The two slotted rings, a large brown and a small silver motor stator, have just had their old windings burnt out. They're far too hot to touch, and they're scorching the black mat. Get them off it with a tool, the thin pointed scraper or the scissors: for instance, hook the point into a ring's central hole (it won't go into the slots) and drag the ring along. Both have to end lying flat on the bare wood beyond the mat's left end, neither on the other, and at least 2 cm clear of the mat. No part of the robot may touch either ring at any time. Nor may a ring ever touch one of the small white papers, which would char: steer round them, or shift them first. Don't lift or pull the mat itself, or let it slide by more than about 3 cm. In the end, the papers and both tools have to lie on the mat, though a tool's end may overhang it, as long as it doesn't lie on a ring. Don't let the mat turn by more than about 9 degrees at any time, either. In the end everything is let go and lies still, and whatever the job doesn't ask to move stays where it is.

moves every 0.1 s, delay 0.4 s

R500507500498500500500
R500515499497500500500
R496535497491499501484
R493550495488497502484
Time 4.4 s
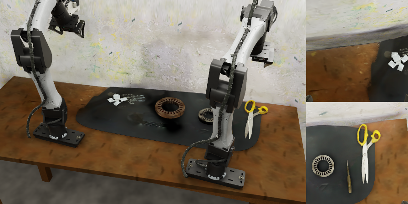C538 R588657493515590541595498468093 L418656548514589544595501469094

R489560493485496502475
R489563493485497502483
R489563494485497502478
R490565495486497503486
R491568495484497503477
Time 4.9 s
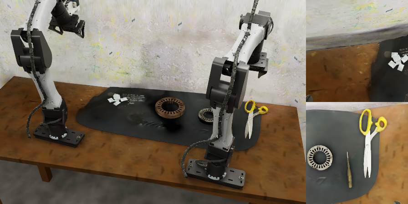C538 R585674491509596527596499471070 L418656548514589544595501469094

R491571495483497504483
R493565496483498503491
R495559496483499503500
R497542497487500502500
R497529496489500502500
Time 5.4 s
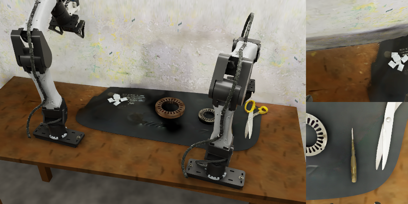C538 R579702487502600503597499477033 L418656548514589544595501469094

R498513495494500501500
R498506495496500500500
R498502494497500500500
R497502493496500500500
R497501493496500501500
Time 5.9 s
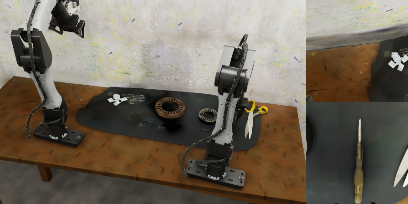C538 R578719486498599487598500479032 L418656548514589544595501469094

R497501492496500501500
R497501493496500501500
R497501493496500501500
R497501495497500501500
R498501496
R499500498
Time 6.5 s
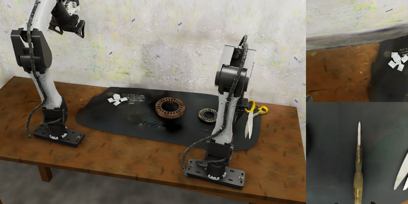C538 R578720486498599487598499479032 L418656548514589544595501469094

hold
hold
hold
hold
R502504503501500499500
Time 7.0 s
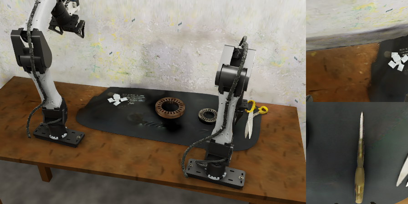C538 R577720485497599484598499479032 L418656548514589544595501469094

R504508505502500499500
R505517504
R507523503503500499500
R507524503503500499500
R507522504503500499500
R507518506503500498500
R506515505503499499500
R505511504
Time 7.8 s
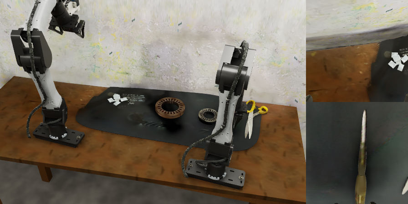C538 R577726483497598482598499478032 L418656548514589544595501469094

R504508503502499499500
R504507503
R504506502
R504506502
R504506502
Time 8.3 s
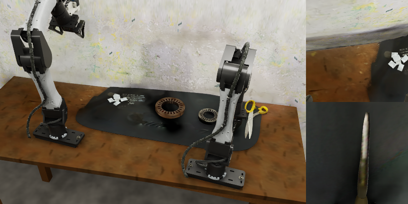C538 R577731483497598482598499478032 L418656548514589544595501469094

R503506501
R503506501
R503506501
R503506501
R503506501
R503506501
R503506501
R503506501
R503506501
R503504501
R503502501
R503502501501499500468
R503502501501499500468
R503503501501500500487
R502503500501500500488
R502502501501500500488
R502502501
R501494498502500500490
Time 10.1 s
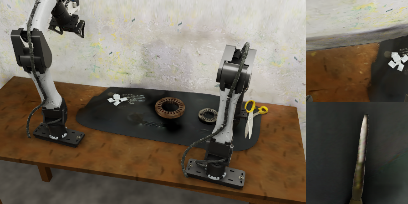C538 R578731484498599483598499479013 L418656548514589544595501469094

R499485497504501500490
R493465504513501499490
R488445512522501498490
R478439527533498501490
R467446536538496506490
R455463541539493511490
R449472547540493512490
R445473552542492513490
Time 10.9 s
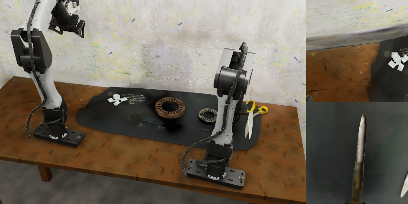C538 R576716487501600507598500480013 L418656548514589544595501469094

R444467557544492513490
R446463557544493513490
R447460556544493513490
R450459551543494512490
R453457548541494512490
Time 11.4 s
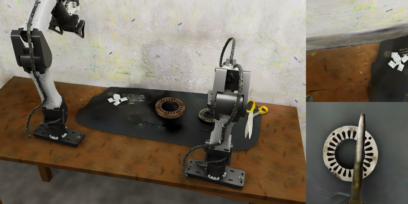C538 R558712497488590541598516493012 L418656548514589544595501469094

R457454545540494512490
R461452543539495512490
R466457537536495511490
R470460531534496510490
R475465527529497509490
